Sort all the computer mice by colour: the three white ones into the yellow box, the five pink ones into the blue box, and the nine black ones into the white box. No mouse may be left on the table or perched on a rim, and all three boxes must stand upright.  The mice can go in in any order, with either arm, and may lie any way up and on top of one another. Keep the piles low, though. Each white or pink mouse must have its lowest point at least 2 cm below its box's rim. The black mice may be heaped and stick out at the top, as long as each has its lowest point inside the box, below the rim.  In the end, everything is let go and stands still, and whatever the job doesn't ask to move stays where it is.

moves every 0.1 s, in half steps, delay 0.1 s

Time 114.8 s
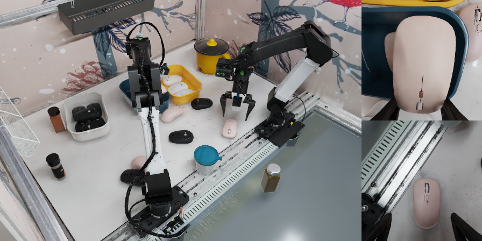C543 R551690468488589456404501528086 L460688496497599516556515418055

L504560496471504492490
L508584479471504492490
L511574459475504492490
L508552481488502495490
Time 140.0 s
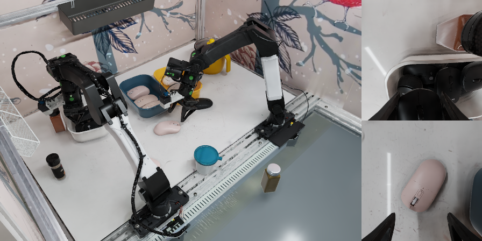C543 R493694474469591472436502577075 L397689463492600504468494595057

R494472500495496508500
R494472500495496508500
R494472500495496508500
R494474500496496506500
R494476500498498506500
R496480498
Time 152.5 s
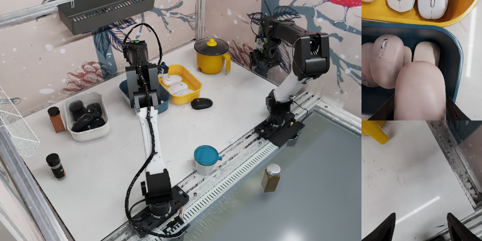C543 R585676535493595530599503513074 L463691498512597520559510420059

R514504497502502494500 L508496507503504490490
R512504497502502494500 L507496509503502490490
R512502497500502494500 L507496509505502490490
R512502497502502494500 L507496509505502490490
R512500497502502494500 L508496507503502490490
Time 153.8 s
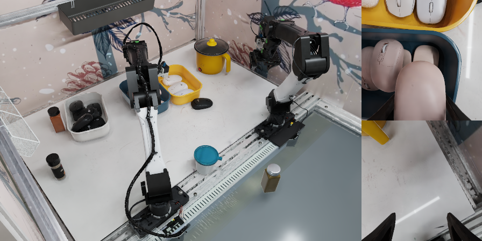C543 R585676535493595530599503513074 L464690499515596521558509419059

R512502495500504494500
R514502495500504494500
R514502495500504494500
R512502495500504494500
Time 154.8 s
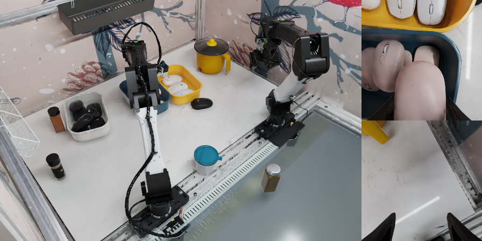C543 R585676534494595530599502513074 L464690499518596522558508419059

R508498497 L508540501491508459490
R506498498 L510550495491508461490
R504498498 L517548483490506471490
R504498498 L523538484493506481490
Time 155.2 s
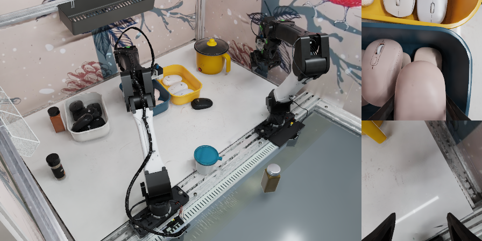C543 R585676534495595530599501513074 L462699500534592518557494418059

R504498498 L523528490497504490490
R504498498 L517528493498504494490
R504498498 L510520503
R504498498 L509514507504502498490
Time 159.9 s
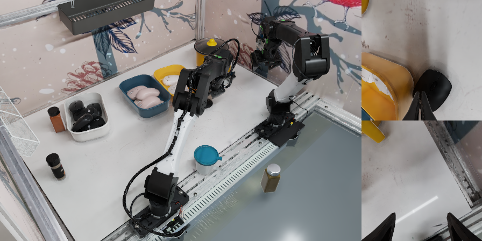C543 R586676534496595531599500513074 L526699510481587547550549429005

L502484500500508502540
L500482498496518504540
L502476496489546507540
L503472492483570511536
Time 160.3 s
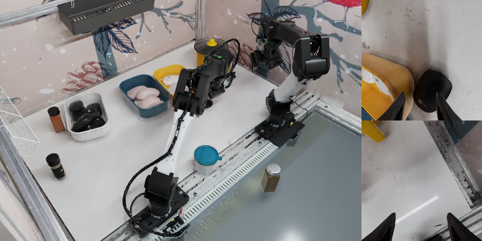C543 R586676534496595531599500513074 L526699510482587546547549427049

L503466490481580511526
L505460488483584509509
L513454489490570505500
L517456489494558502500
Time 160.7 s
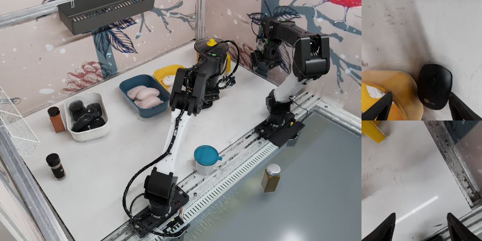C543 R586676534496595531599500513074 L523699510492591541515542411080

L517456489498540498500
L515454493500526496500
L512454495502516494500
L508454497502510494500
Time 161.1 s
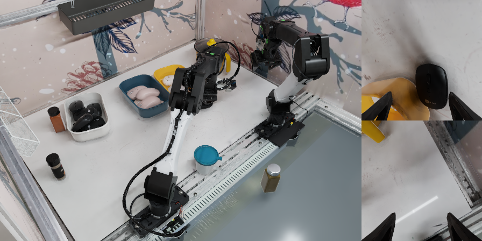C543 R586676534496595531599500513074 L524700509496592539502540408080

L508454499504508494500
L508454499504508494500
L508456499504506494500
L508456499504506494500
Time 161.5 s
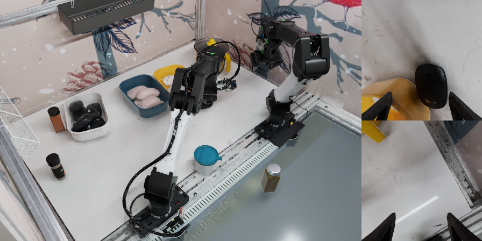C543 R586676534496595531599500513074 L524699509496592539501539408080

L506456498504506494500
L506456498504506494500
L508456499504506494500
L508456499504506494500
L508456499504506494500
L500500500500500500500
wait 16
L500500500500500500460
L500500500500500500460
L500500500500500500460
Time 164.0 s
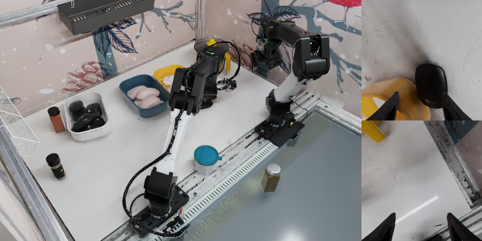C543 R586676534496595531599500513074 L524699509496592539501539408051

L500500500500500500466
L500500500500500500476
L500500500500500500495
hold
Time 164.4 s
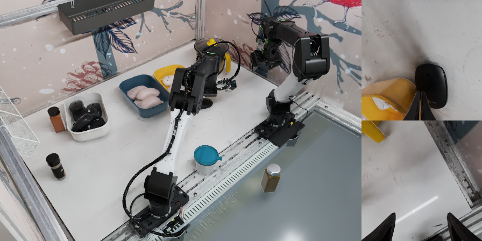C543 R586676534496595531599500513074 L524699509496592539501539408004

hold
hold
L500506504507498515500
L497510510514494527500
L497518516521492542500
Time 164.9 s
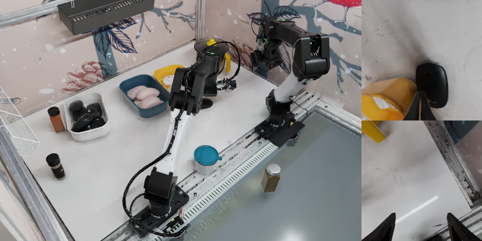C543 R586676534496595531599500513074 L523699510492591542500542409005

L500530520524492550500
L500542520519492540500
L492558519510492529500
L484560519505494518500
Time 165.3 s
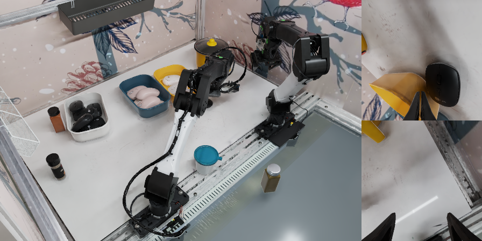C543 R586676534496595531599500513074 L525700512476583551493551414005

L480552521503494512500
L484540521502496506500
L486538519502498506500
L489532515
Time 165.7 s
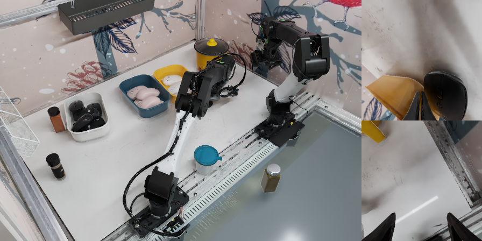C543 R586676534496595531599500513074 L524704514473581551493552415005

L493528511
L494526504
L494526500
L487528481
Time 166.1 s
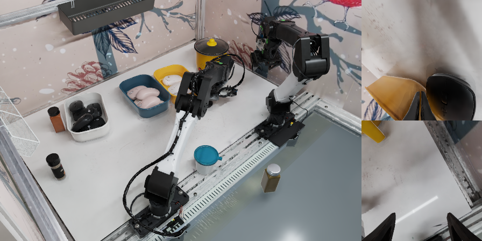C543 R586676534496595531599500513074 L523705515473580553492553415005

L481528462
L476516446
L477516432494498504500
L479518432494498502500
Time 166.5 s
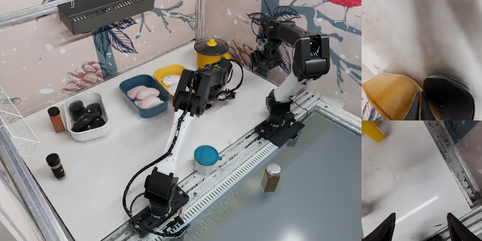C543 R586676534496595531599500513074 L520705509471579554492554416005

L483520436
L490522447
L497522460494500502500
L500492472496500500500
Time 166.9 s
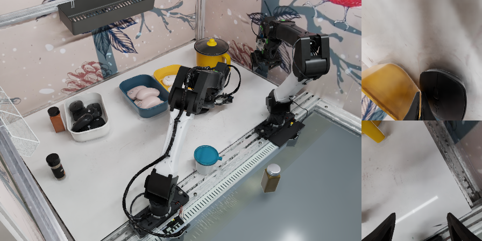C543 R586676534496595531599500513074 L517705503471579554493555417005

L502462476
L499458464469490482540
L499456458447482462540
L502462454436476451540
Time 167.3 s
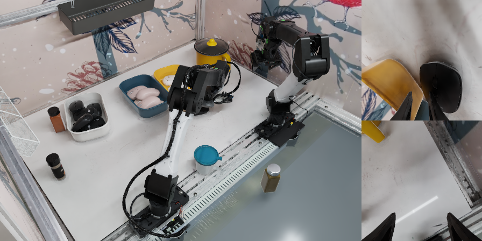C543 R586676534496595531599500513074 L519696502476584549497550413044

L489500435422472452536
L489546417422478466526
L501556414432486475509
L510548423451492486500
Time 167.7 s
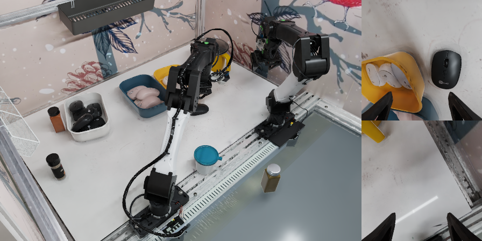C543 R586676534496595531599500513074 L515691501491596526517527405080

L514530447469496490500
L509524465478496494500
L508522477484496497500
L505522482486496497500
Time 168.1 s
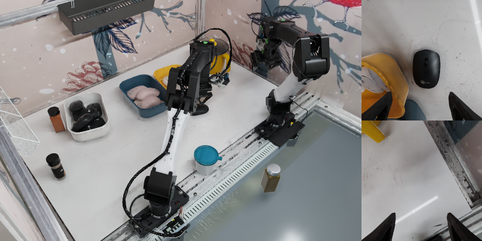C543 R586676534496595531599500513074 L516691497494598518518519403080

L505526484488498499500
L505528484488498499500
L503530486488498499500
L505530486488498499500
L505530486488498499500
L505528486488498499500
L503530486488498499500
L505528486488498499500
L505528486488498499500
L505528486488498499500
L505528486488498499500
L505528486488498499500
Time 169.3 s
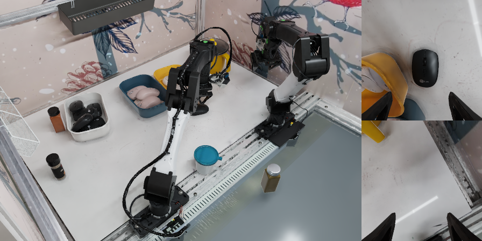C543 R586676534496595531599500513074 L516691497495598517518518403080

L503526488490498499500
L503518490492498499500
L503516490494498500500
L503514490494498500500
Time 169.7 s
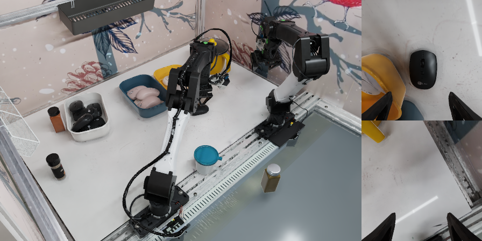C543 R586676534496595531599500513074 L516693496495599515519516403080

L503516490494498500500
L503516490494498500500
L503516490494498500500
L503516490492498499500
L503516488492498499500
L503516490494498500500
L503516490494498500500
L503516490494498500500
L503516490494498500500
L503516490492498499500
L506536496494500500500
L510558505
L509584507
L511602507
L510598505
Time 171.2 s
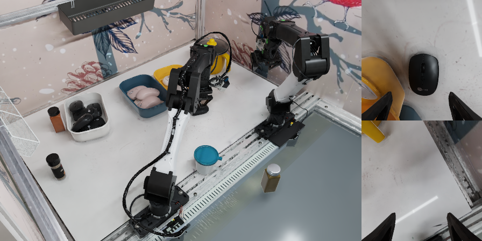C543 R586676534496595531599500513074 L517700497494599514519515403080

L509582507
L510558505
L508544501498502498500
L506536496496502500464
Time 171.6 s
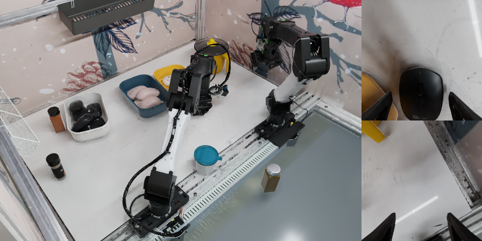C543 R586676534496595531599500513074 L517708498494599514519515403080

L506530494496502500464
L505530490494502500482
L505530490494502500487
L505530488494502500487
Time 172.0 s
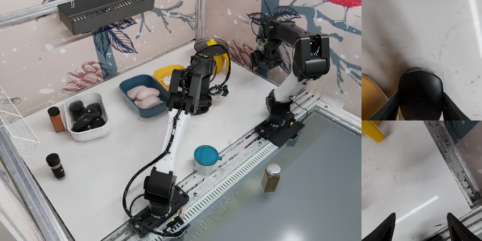C543 R586676534496595531599500513074 L517708498495599515519516403058

L505530488494502500487
L503492490496502500490
L503454492500502498490
L489400487506502496490
L477354486512502495490
L431334481514500499490
L389330483514498503490
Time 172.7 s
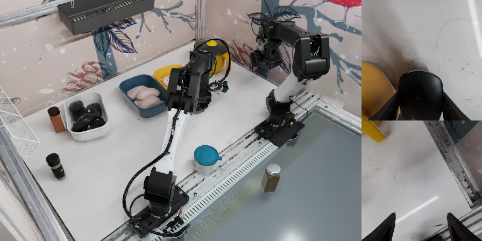C543 R586676534496595531599500513074 L515696497495598518519518404058

L347378484507496509490
L323430484501496514490
L315472477494496520490
L318492472492498521490
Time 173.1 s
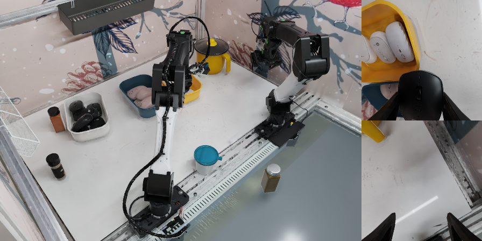C543 R586676534496595531599500513074 L492680498493597522525524406058

L322490472498500522490
L323482476506500523490
L321476484514500523490
L318476494518500524490
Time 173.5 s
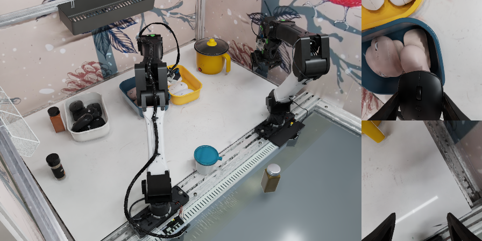C543 R586676534496595531599500513074 L462683492484597517528521406058

L318486498518502524490
L317496500516502523490
L319500500514502523490
L321500502514502521490
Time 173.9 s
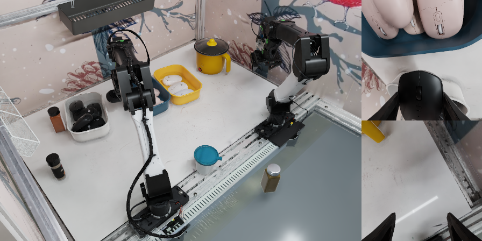C543 R586676534496595531599500513074 L428683489473594523531531410058

L337510505511504519490
L353518508509506515490
L397516510505508512490
L433510515505508508490
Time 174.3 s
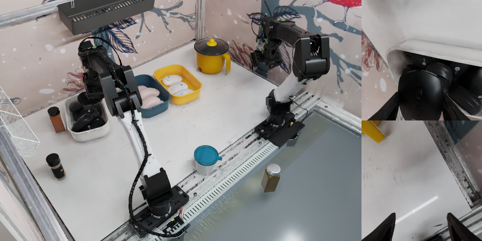C543 R586676534496595531599500513074 L405685486466591525531536412058

L473502518504508504490
L490498519504508502490
L499500516504506500490
L501504512
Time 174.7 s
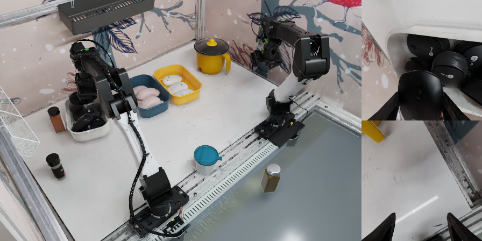C543 R586676534496595531599500513074 L399685487464590527529538412058

L501506510
L501506510
L501506510
L499506510
L499504510
L499504508
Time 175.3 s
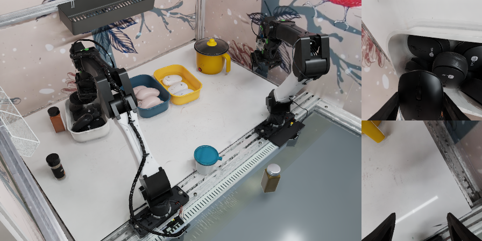C543 R586676534496595531599500513074 L399685487465590527528538412058

L499504508
L499502508
L499502508
L499502508
L499502508
L499502508
L499502508
L499502508
L499502508
L499502508
L500502506
L500500506
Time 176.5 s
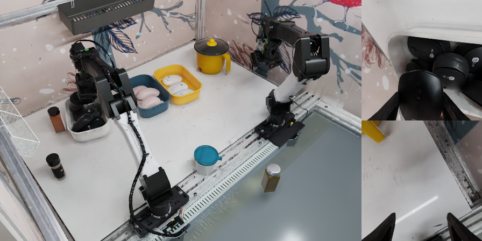C543 R586676534496595531599500513074 L399685488465590528528538412058

hold
hold
hold
L501490510500500504490
L501482518499500508490
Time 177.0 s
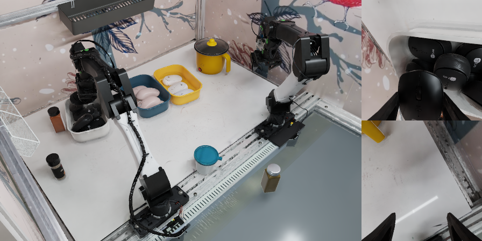C543 R586676534496595531599500513074 L399685488465589528528538412058

L501478534498496526490
L505482544495494544490
L505524535481490543490
L498566520469484536490
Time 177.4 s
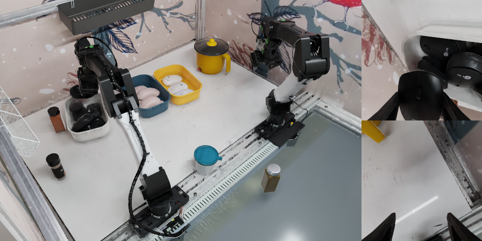C543 R586676534496595531599500513074 L399682495455584529522542412058

L484586495466482521490
L478580478471482514490
L480546468479484508490
L486520475487488507490
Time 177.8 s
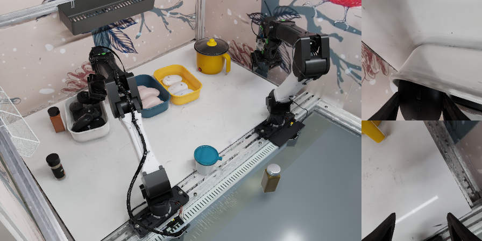C543 R586676534496595531599500513074 L401695499447583517520532407058

L490508479492490505514
L492508479492490503508
L493508481494492504505
L495508482494492502500
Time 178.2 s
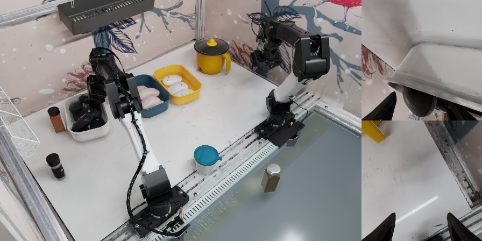C543 R586676534496595531599500513074 L400696499445582516521532407068

L496510480492492501500
L496510480492492501500
L496510480492492501500
L498482480498494504500
